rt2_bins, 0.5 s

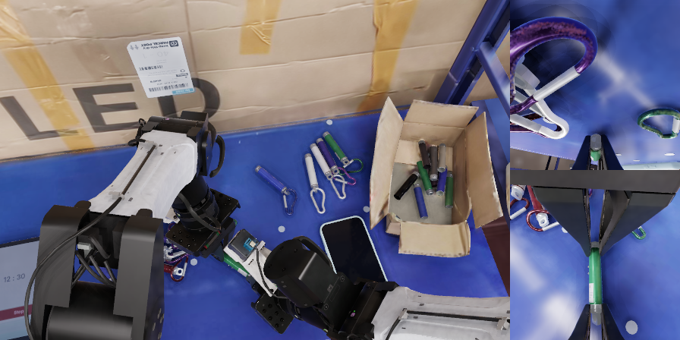R 261 23 16, 52 45 -73, 66 -75 1, 12. L 313 69 15, -31 -20 -93, 67 -74 -7, 11. Camera 56 65 748, 47 -9 -88, -20 -98 0

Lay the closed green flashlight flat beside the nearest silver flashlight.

0 129 128 128 127 127 128 187 128 128 128 128 128 128 255
